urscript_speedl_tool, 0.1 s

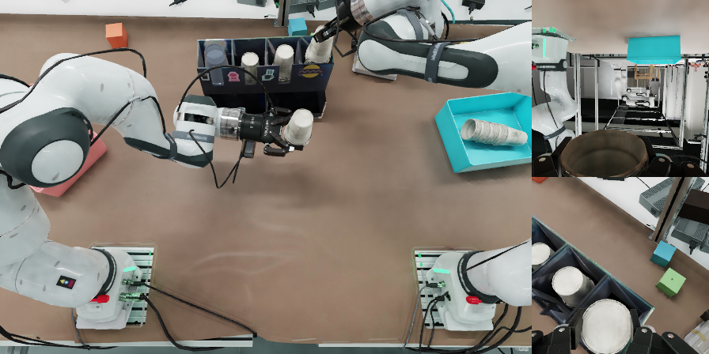R 176 709 670, -35 86 39, 75 0 66, 50. L 118 797 395, 99 0 -15, 15 0 99, 74. Camera 1033, 2 95 32, 100 -2 0

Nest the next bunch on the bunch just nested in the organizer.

speedl(in_tool([-0.008, -0.001, 0.018, 0.00, 0.00, 0.00]), a=5) # right
rq_move(224) # right
speedl(in_tool([0.000, 0.000, 0.000, 0.00, 0.00, 0.00]), a=5) # left
rq_move(157) # left
